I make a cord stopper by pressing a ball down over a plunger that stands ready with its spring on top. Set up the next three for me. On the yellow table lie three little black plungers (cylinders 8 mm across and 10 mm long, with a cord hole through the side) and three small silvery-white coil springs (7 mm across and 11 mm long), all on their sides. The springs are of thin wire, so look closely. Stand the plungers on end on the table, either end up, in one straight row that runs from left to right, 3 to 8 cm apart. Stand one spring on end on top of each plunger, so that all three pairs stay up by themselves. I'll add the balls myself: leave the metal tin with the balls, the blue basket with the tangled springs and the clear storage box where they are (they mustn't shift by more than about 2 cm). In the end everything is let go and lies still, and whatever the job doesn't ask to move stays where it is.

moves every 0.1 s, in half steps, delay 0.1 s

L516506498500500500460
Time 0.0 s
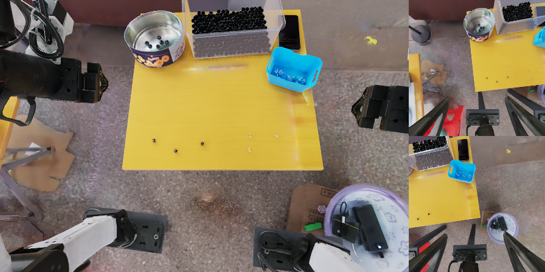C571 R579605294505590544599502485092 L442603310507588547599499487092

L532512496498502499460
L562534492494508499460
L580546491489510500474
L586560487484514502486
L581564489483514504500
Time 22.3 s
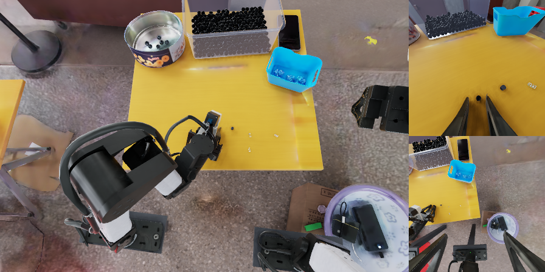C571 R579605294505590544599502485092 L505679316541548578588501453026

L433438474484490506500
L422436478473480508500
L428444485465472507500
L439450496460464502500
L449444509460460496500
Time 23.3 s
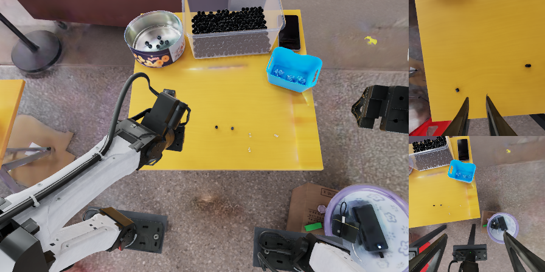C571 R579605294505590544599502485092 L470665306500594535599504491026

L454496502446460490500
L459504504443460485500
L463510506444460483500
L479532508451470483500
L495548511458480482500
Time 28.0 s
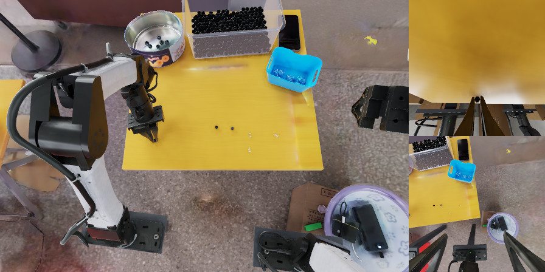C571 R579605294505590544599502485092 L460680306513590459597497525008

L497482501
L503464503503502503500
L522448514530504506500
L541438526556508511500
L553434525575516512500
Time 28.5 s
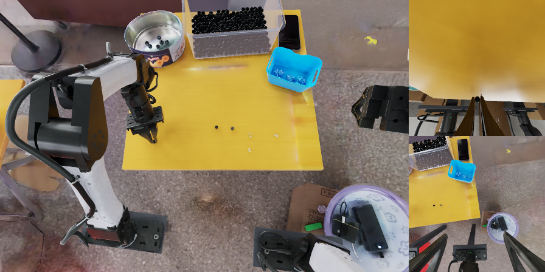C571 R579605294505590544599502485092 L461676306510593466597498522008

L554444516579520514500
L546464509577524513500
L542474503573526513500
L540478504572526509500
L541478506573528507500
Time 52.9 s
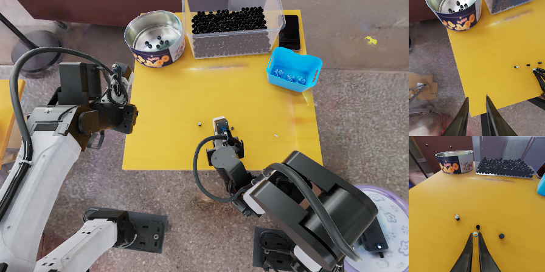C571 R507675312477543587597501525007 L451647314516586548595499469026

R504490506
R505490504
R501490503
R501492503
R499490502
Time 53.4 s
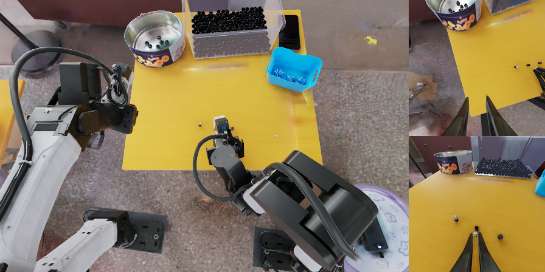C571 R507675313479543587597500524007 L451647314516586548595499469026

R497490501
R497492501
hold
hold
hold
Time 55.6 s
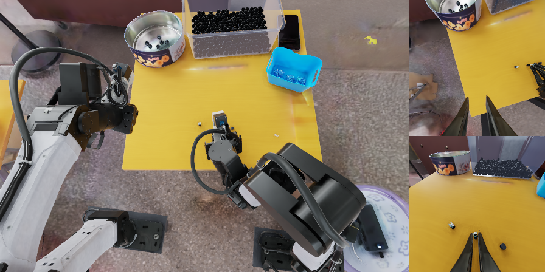C571 R507677317481544588598500522007 L451647314516586548595499469026

R501506498
hold
hold
hold
hold
R500500500500500500519
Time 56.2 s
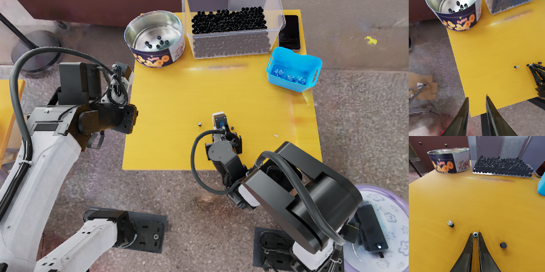C571 R507677317481544588598499522007 L451647314516586548595499469026

R500500500500500500519
R500500500500500500510
hold
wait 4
R507484494
R511470489
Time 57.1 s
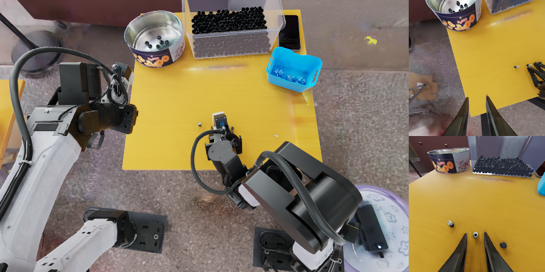C571 R507677317481544588598499522025 L451647314516586548595499469026

R538448482489492500500
R564430477481486498500
R570432480468476497500
R552446481458462495500
R539458486453452493500
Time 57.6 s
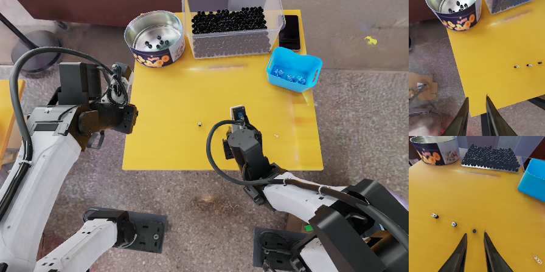C571 R525672312486566573597495523025 L451647314516586548595499469026

R525446498456446496500
R526446500459444494500
R528450501463444491500
R533462503462444486500
R540478502460444481500
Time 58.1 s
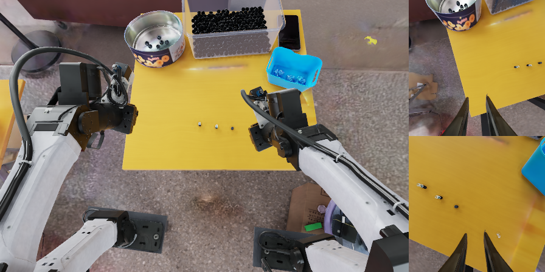C571 R538666310481592536589501545025 L451647314516586548595499469026

R545488502461444475500
R548490505462444471500
R549498508463446465500
R554506510462448456500
R544526510468460458500
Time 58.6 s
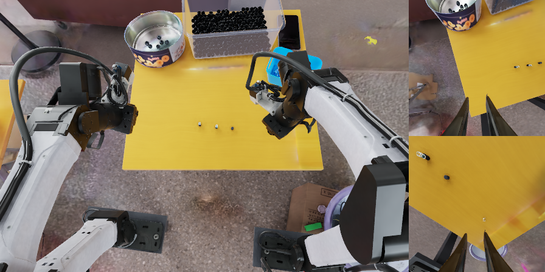C571 R547665309494600501574504567025 L451647314516586548595499469026

R531544509472472460500
R514540502478482469500
R503528499486488477500
R500506500495492487500
R497496501498496495500
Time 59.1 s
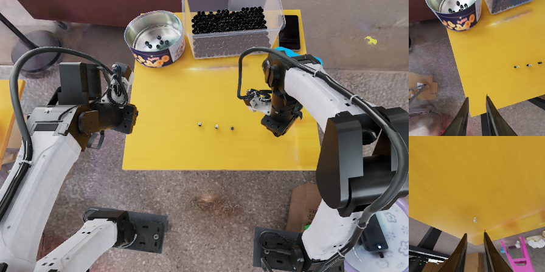C571 R553674310517597484564502577025 L451647314516586548595499469026

R494494498
R493496497
R492496494
R492496494
R493498497
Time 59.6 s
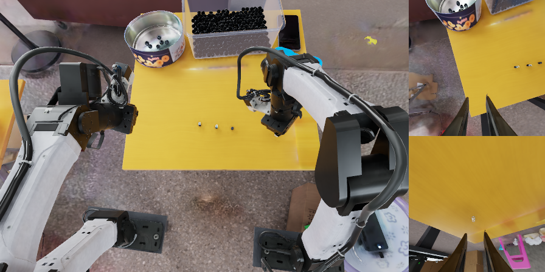C571 R553673310518597484563501577025 L451647314516586548595499469026

R494500499
R496500498
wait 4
R498508499495500496500
R498516499493498491500
R497524501490498487500
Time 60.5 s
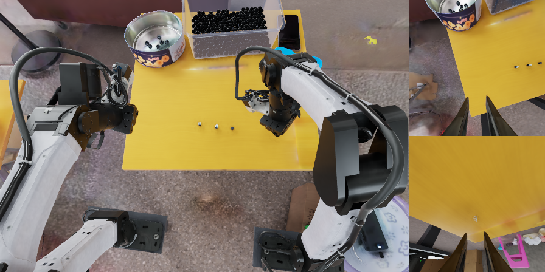C571 R552673310519597482562503578025 L451647314516586548595499469026

R502526501488498482500
R503524503490500483500
R505522504493500482500
R507518503495500485500
R507514503497500486500
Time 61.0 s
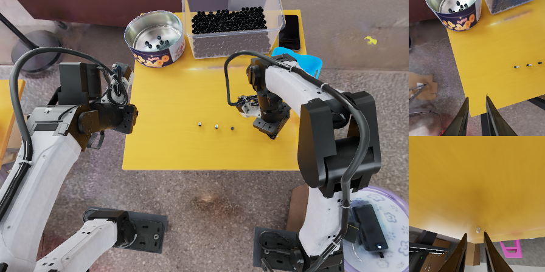C571 R550680309528592473560505580025 L451647314516586548595499469026

R508510501498500488500
R506506502498500490500
R506504502499500493500
R506502502501502494500
R506502502
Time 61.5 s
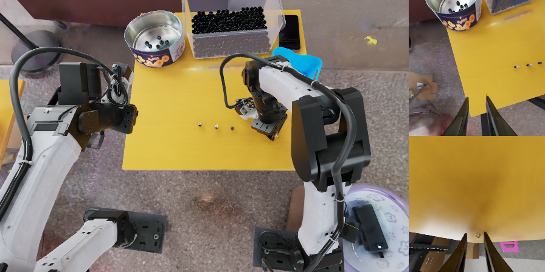C571 R551681309532590472560504580025 L451647314516586548595499469026

R506502502
R506502502
R504502500
hold
hold
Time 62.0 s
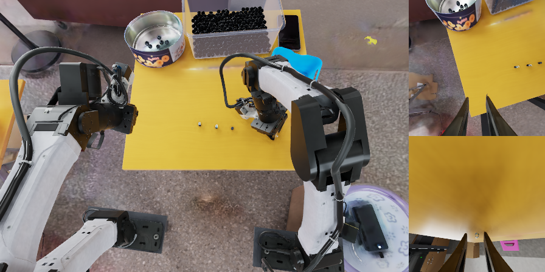C571 R551681310533590472560503580025 L451647314516586548595499469026

hold
hold
R501502498500500500481
R501502498500500500481
R501502498500500500492
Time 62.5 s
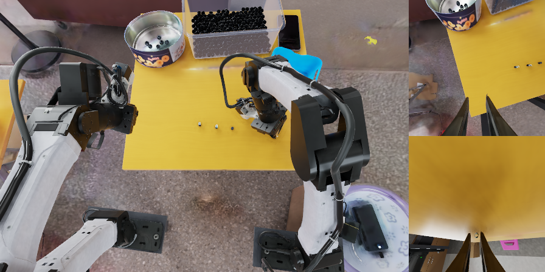C571 R551681310534590472561502580010 L451647314516586548595499469026

hold
R496482498501500503500
R493464497
R477446497516504520500
R459430504536508539500
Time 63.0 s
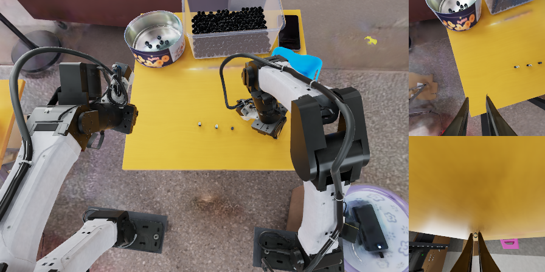C571 R551680308534589470561503580007 L451647314516586548595499469026

R446426503550516556500
R443434495552524566500
R443456485548530566500
R447470477544534564500
R442474478547536563500
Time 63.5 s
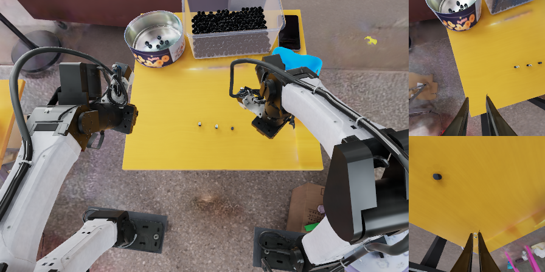C571 R543671311502600505569495572007 L451647314516586548595499469026

R441472479550536562500
R444476478551538559500
R447480475550538556500
R449488476552538552500
R453494478551536548500
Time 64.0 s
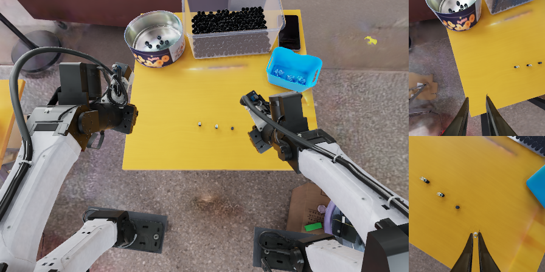C571 R533668311475582551585494552007 L451647314516586548595499469026

R463500480552540542500
R477508484554544536500
R493520491541542526500
R511546489522540516500
R514542502508532508500
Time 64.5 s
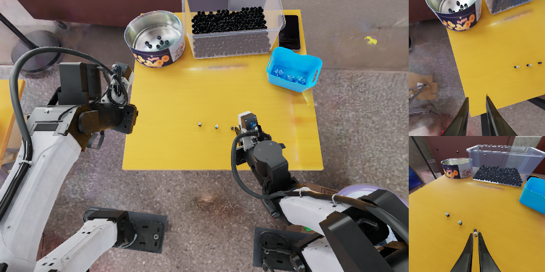C571 R521667311470539587595501532007 L451647314516586548595499469026

R508536512497522501500
R505524513496514498500
R496508520500508500500
R493498517
R495490513
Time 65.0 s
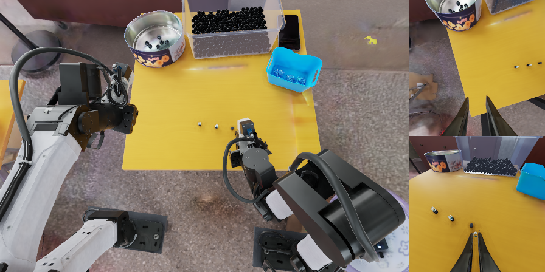C571 R523675311479543588597500524007 L451647314516586548595499469026

R496488509
R494488508
R494488508
R494488508
R495488507
R496492505
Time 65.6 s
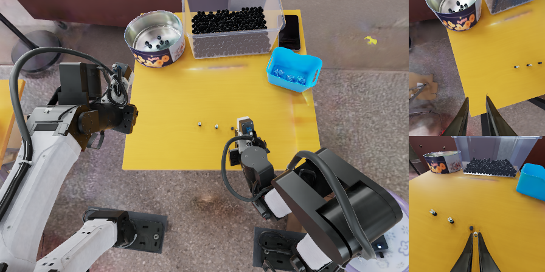C571 R522674312479543588597500523007 L451647314516586548595499469026

R498492504
R499494502
R500496500
R499494502
R500496500
R499494502
R499494502
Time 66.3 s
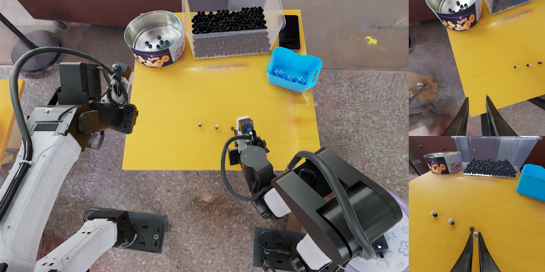C571 R522674312479542588597500523007 L451647314516586548595499469026

R500496500
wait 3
R497502503
R492504508
R488506512500498500500
R487512514
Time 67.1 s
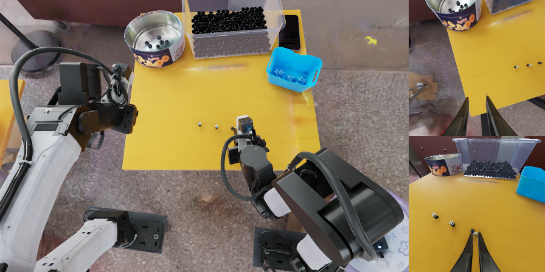C571 R521673313479541589597501523007 L451647314516586548595499469026

R487520510
R488524508494498498500
R491526505493498497500
R496528500493498497500
R500532496491498496500
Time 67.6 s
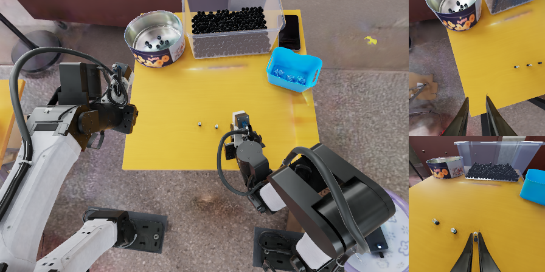C571 R519673316478540589597501523007 L451647314516586548595499469026

R501532494492498494500
R500526496493498497500
R500524496493498497500
R498522495494498498500
R498522495494498498500
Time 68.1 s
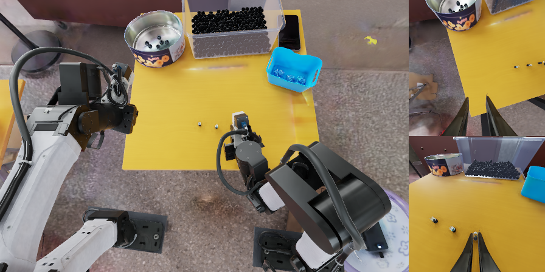C571 R519674316479541588597500523007 L451647314516586548595499469026

R500522496494498498500
R499514497
R496506498
hold
hold
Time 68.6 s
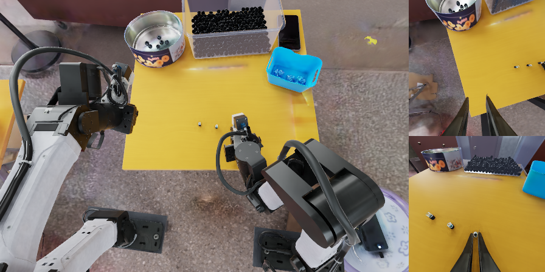C571 R519677315479544587597500523007 L451647314516586548595499469026

hold
R498500499500500500519
R498500499500500500519
R500500500500500500511
hold
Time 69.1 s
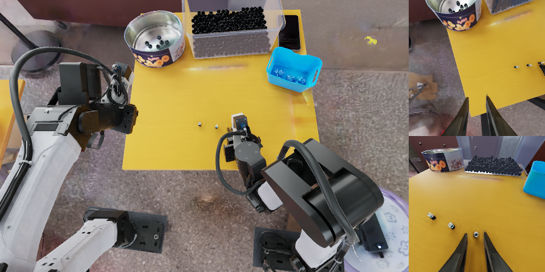C571 R519677315479544587597500524025 L451647314516586548595499469026

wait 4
R502490496
R502478494
R507454479
R507424468505500504500
R511418453505500504500
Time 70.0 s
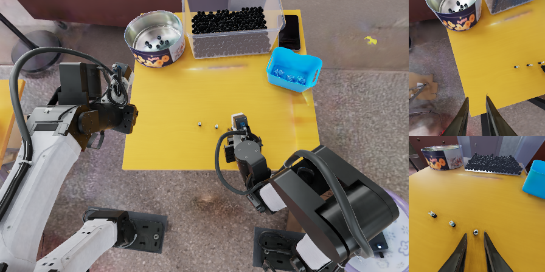C571 R519674314479546586597499524025 L451647314516586548595499469026

R517428444505502504500
R518448453503504503500
R519464467504506502500
R518484479
R517498486
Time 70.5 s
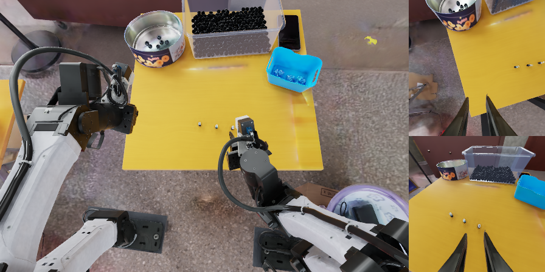C571 R520660306476543587597502526025 L451647314516586548595499469026

R515508489
R515510489
R514510488
R514510488
R510506491
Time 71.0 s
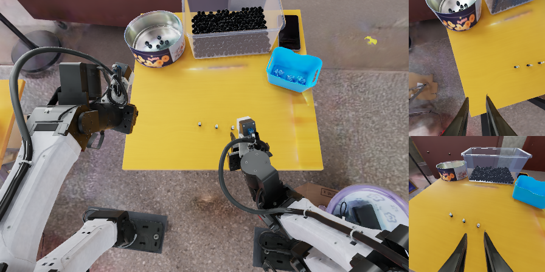C571 R520661305477543587597501525025 L451647314516586548595499469026

R506500496
R503500497
hold
hold
hold
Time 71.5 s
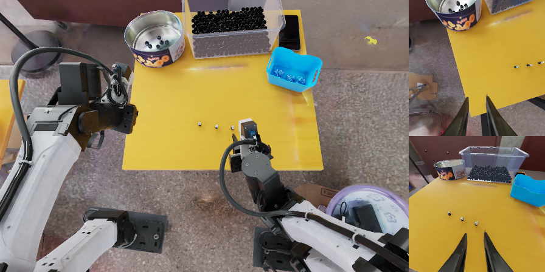C571 R522661305479543588597501523025 L451647314516586548595499469026

hold
hold
hold
hold
hold
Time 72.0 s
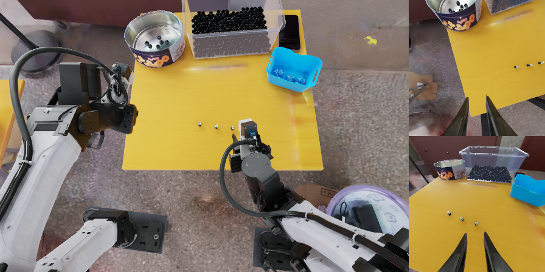C571 R522661305479543587597501523025 L451647314516586548595499469026

hold
hold
hold
hold
hold
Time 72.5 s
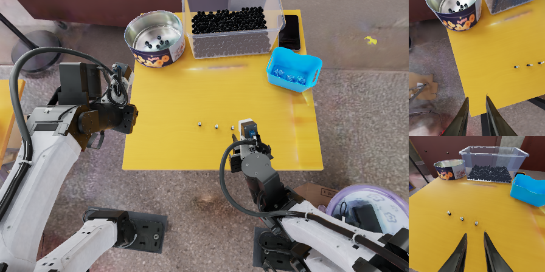C571 R522661305479543587597501523025 L451647314516586548595499469026

done
